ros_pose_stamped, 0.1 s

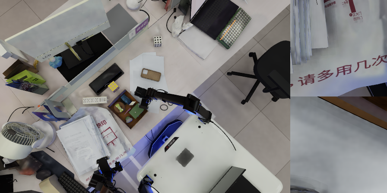R 425 -133 24, 18 -3 -98, 86 49 14, 14. L 270 352 177, 31 -15 -94, -43 -90 0, 87. Camera 307 0 1279, 9 -10 -99, -73 -69 0
right_pose: {position: {x: 0.4246, y: -0.1326, z: 0.0238}, orientation: {x: 0.506, y: 0.858, z: 0.031, w: 0.086}}
right_gripper: {position: 0.0136}
left_pose: {position: {x: 0.2698, y: 0.3518, z: 0.1768}, orientation: {x: 0.961, y: -0.215, z: 0.171, w: 0.039}}
left_gripper: {position: 0.0870}

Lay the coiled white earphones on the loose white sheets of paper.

right_pose: {position: {x: 0.4253, y: -0.1320, z: 0.0207}, orientation: {x: 0.506, y: 0.858, z: 0.029, w: 0.085}}
right_gripper: {position: 0.0065}
left_pose: {position: {x: 0.2698, y: 0.3519, z: 0.1770}, orientation: {x: 0.961, y: -0.214, z: 0.171, w: 0.039}}
left_gripper: {position: 0.0878}
